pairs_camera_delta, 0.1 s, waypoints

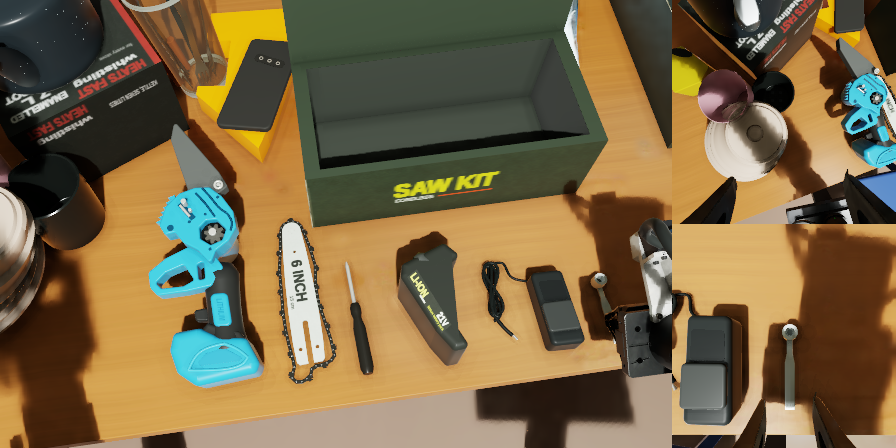R 323 104 677, -4 -9 100, 99 -13 3, 32. L -352 -41 501, 15 1 99, 97 19 -15, 74. Camera 711, -4 -45 -89

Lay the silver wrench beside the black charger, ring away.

R: position x=+0 y=-29 z=-63 rotation rx=+0.8 ry=-0.5 rz=-0.8 grip=+12 | L: position x=+0 y=-1 z=+0 rotation rx=-0.2 ry=+0.1 rz=+0.3 grip=-1
